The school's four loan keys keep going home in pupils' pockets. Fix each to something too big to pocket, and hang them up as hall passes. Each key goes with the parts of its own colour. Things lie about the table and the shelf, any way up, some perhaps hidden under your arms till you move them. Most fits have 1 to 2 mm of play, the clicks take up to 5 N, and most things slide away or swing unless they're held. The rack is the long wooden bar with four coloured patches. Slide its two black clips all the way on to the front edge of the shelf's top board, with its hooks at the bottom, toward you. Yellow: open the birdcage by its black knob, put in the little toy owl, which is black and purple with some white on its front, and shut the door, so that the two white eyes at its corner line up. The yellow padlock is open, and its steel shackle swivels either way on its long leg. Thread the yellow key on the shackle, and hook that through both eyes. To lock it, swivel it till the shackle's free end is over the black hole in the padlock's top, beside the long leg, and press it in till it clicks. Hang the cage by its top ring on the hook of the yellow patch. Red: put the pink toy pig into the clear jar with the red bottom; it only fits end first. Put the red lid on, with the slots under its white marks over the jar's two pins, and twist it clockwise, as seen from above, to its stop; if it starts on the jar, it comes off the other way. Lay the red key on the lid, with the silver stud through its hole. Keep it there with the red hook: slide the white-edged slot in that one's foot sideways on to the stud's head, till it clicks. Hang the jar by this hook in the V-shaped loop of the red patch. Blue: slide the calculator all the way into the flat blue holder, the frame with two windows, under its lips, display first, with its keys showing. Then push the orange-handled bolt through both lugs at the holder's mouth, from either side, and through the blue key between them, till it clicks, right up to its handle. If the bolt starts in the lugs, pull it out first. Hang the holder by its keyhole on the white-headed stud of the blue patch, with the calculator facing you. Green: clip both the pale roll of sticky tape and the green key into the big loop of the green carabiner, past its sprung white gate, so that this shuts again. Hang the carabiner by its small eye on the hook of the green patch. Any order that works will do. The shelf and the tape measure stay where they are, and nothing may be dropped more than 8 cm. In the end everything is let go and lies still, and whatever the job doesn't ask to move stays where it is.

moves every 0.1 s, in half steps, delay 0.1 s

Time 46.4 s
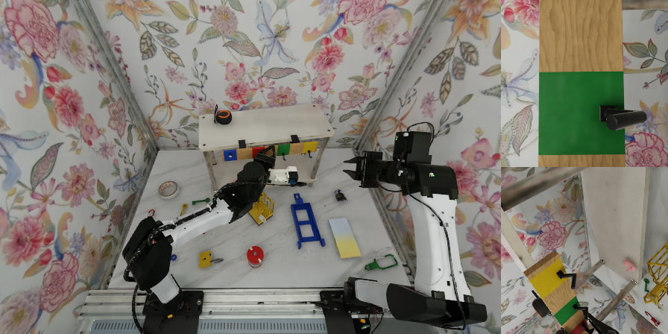C551 R575631357461563567491570429023 L518636379539503592499600497046

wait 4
L501500506
L501500513
L498500521
L495500526
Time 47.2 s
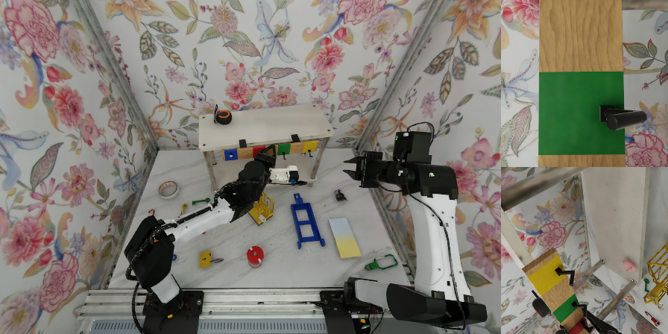C551 R575631357461563567491570429023 L519636381539503592500600497046

L494500523
L497502519
L499502516
L498500518
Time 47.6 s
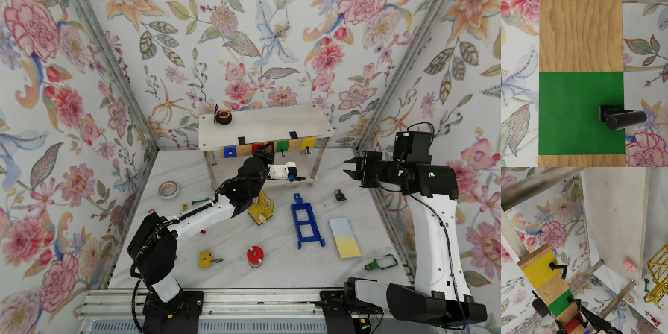C551 R575631357461563567491570429023 L518636384538503592500600497046

L496500521
L493500524
L492500519
L494500513
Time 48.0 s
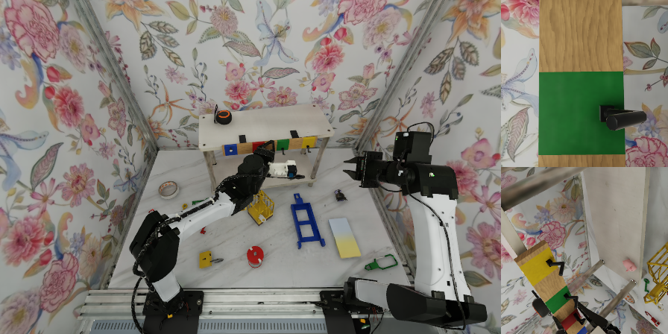C551 R575631357461563567491570429023 L518636386540503592500600497046

L493500507
L493500507
L493500507
L493500507
L493500507
L493502507
L493500507
L494500506
L494500506
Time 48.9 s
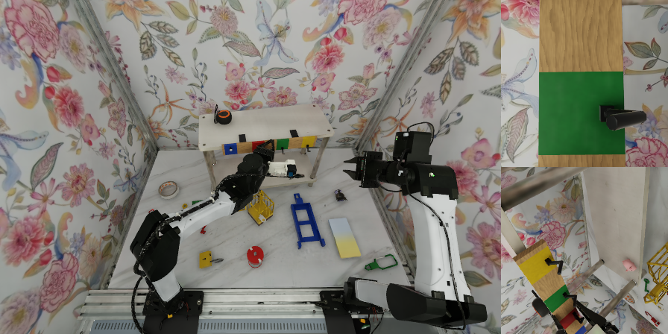C551 R575631357461563567491570429023 L518636387540503592500600497046

L495500504
L496500502
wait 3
L497500505502496501490
L497500508502492501490
L497500508502494501490
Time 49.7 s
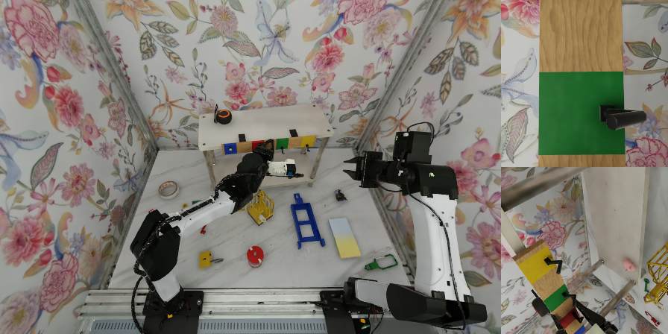C551 R575631357461563567491570429023 L518636388540503592500600497046

L497500505
hold
hold
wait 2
L497500501500496500526
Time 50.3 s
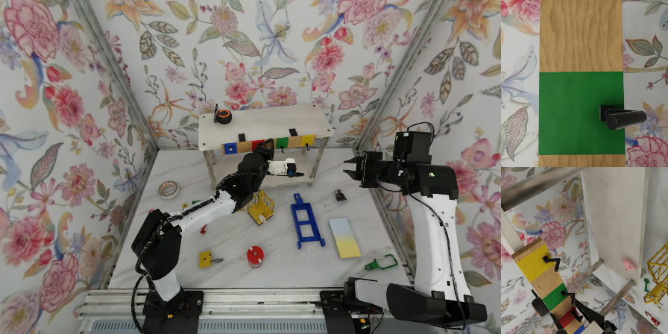C551 R575631357461563567491570429023 L518636388539503592500600497046

L497500501500496500526
L497500501500496500523
L511506491
L522514486497508505500
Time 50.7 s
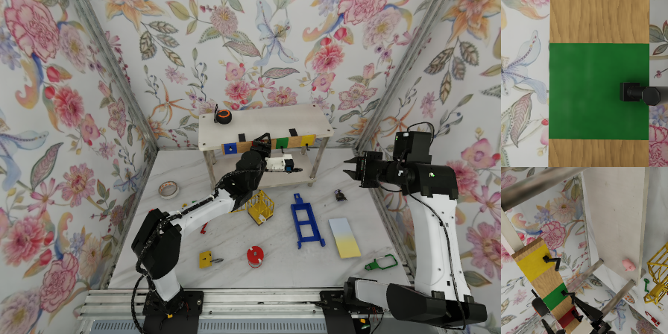C551 R575631357461563567491570429023 L515635390533501594501600499070

L520516487497508505500
L515514488497506505500
L510512492498504503500
L494512472
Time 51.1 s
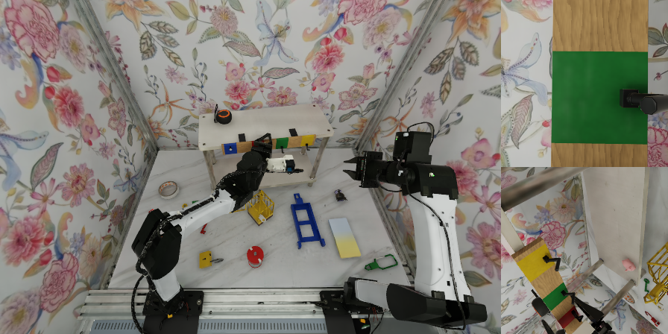C551 R575631357461563567491570429023 L516635390534500594501600499070

L484514451497502505500
L475518428493502503500
L467506416494502498500
L465506415486504488500
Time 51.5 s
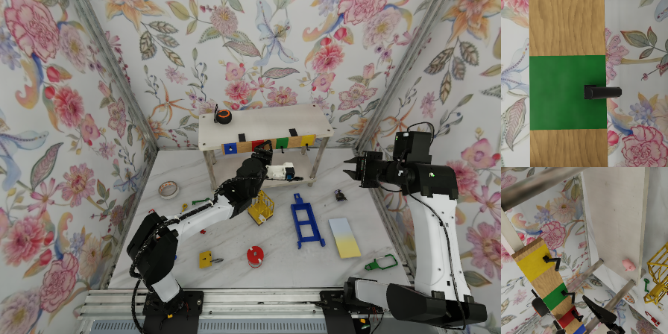C551 R575631357461563567491570429023 L515638383536504593499600496070

L469522417474506481500
L475538433459510468500
L480548446446512459500
L483546453439514447500
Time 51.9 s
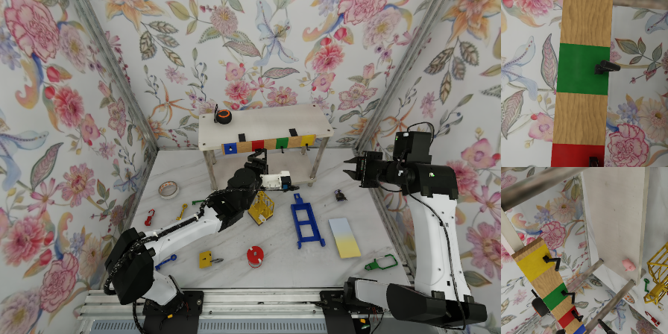C551 R575631357461563567491570429023 L512637372540507591511599488070

L484544451433516439500
L477546451434516437500
L471548454434516437500
L474562456438516442474
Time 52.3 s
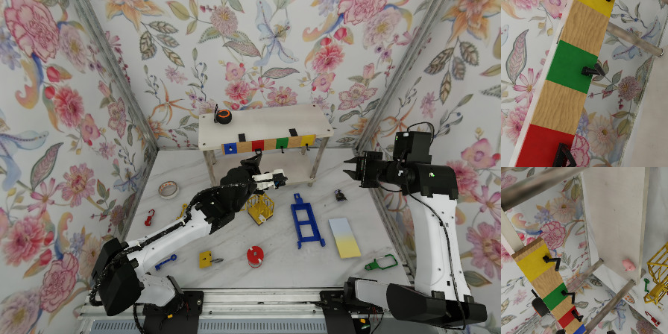C551 R575631357461563567491570429023 L510638366550516585537585462070

L479570460442516447474
L485574461447516453486
L489570462451516455500
L491562463456516454500
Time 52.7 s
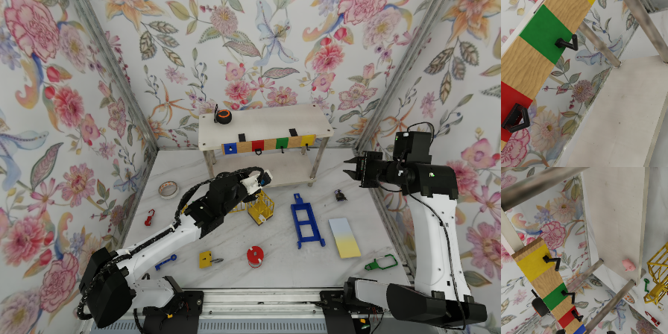C551 R575631357461563567491570429023 L506648362559524577553561441045

L491554463462516453500
L487560465463514454500
L485566468466512458500
L482572469466510461500
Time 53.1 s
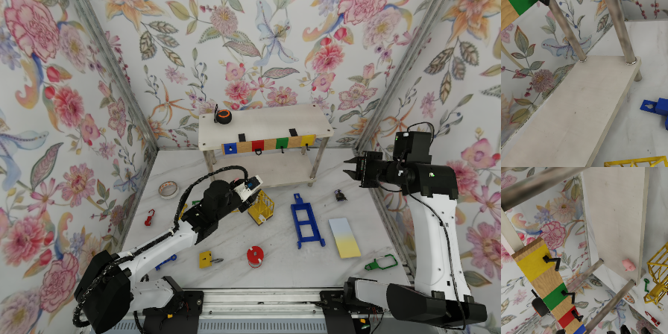C551 R575631357461563567491570429023 L503659358567527569559536428045

L482574469465510462500
L481580468464510464500
L481586471463510466500
L489564476473508475500
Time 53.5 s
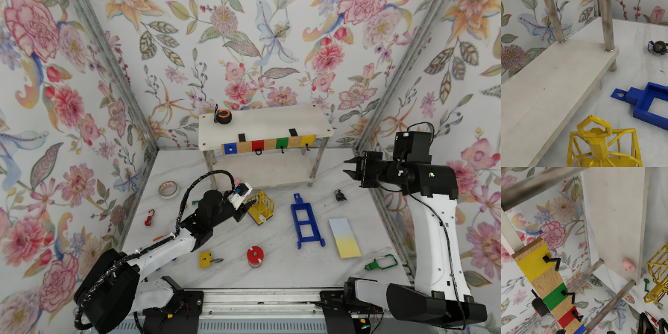C551 R575631357461563567491570429023 L499673355573528563562512423045

L498534482485506483500
L503500485496506488500
L501496488500506493500
L499506487
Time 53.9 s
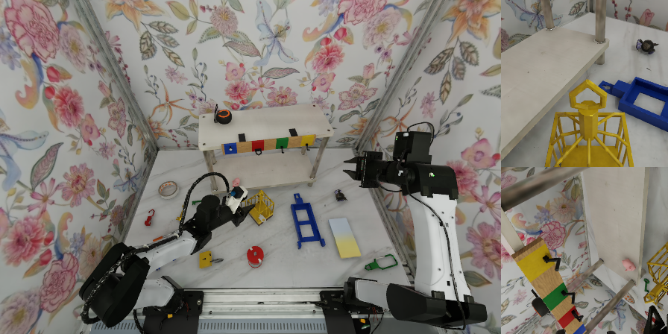C551 R575631357461563567491570429023 L499678354576527559561501421045

L496510488
L494510491
L494508494
L497500498
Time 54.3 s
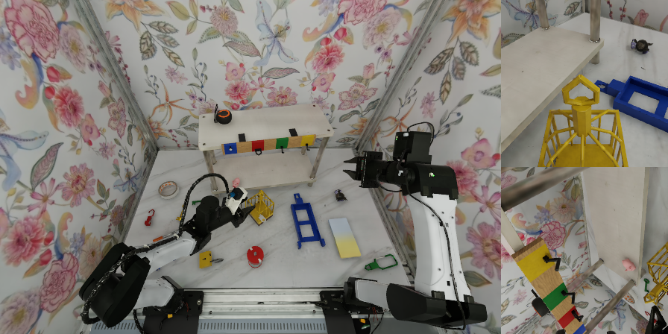C551 R575631357461563567491570429023 L499679353577527558560500420045

hold
hold
hold
hold
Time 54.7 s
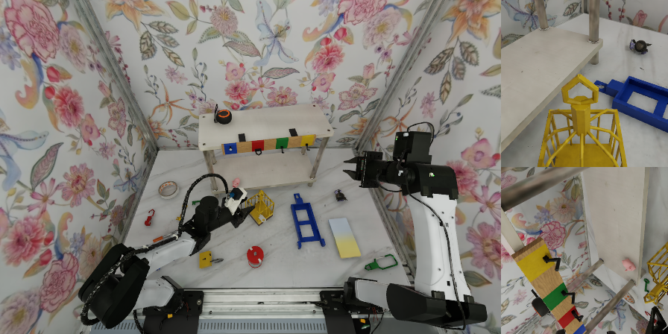C551 R575631357461563567491570429023 L499679353578526557560500420045

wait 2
L514504514501498498500
L529504529502496497500
L529504529
L536498533
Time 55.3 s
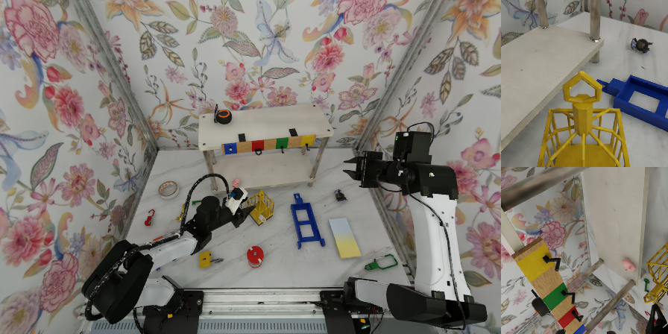C551 R575631357461563567491570429023 L499681354577528557560499420045

L537482534508498496500
L541478537508498496500
L531482530507498497500
L527486525505498496500
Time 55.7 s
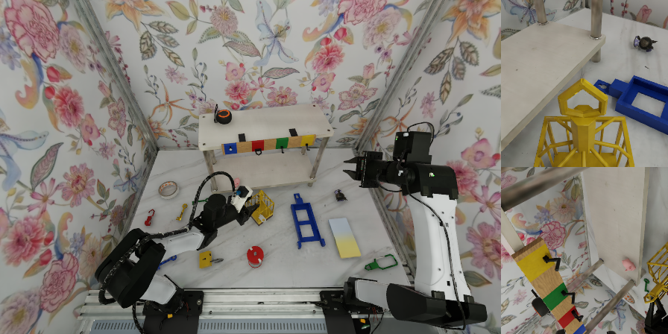C551 R575631357461563567491570429023 L503683357577528557560499420045

L525488524505498496500
L529490524
L529488524
L528486523
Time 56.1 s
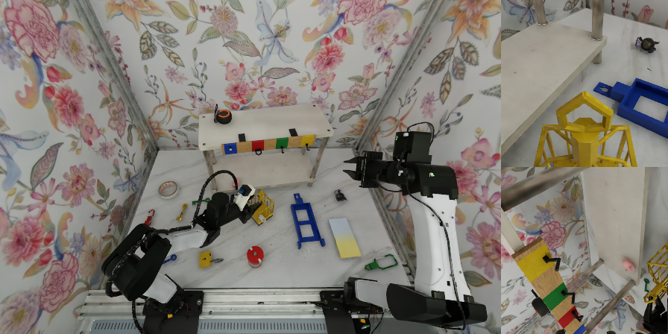C551 R575631357461563567491570429023 L506684359577528557560499420045

L528486523
L524488521
L519488518
L516486515
